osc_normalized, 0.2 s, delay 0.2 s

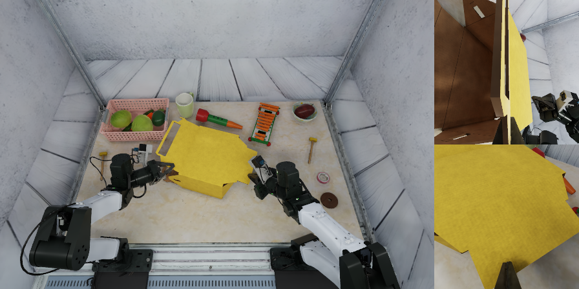R 265 -147 124, 60 61 -52, 70 -72 -3, 0. L 302 147 141, 51 -81 -29, -13 -40 91, 2. Camera -140 -36 950, 55 1 -83, 0 -100 -2

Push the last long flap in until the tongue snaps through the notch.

[0.055, -0.013, -0.014, -0.001, 0.008, 0.046, 1.00, 0.001, -0.001, -0.006, -0.001, 0.007, -0.008, 1.00]
